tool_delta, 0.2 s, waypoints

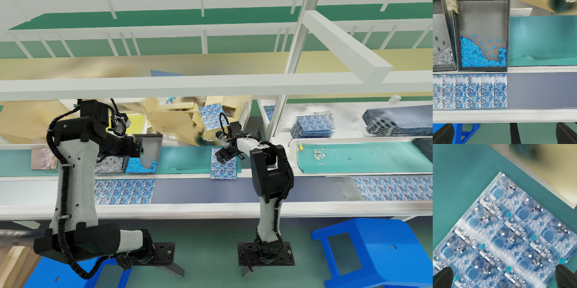R 31 744 564, -30 88 36, 78 1 63, 94. L -330 499 402, 0 89 46, 100 1 -1, 94. Camera 793, -2 76 65, 100 2 0

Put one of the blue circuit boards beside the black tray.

R501504504498503500500
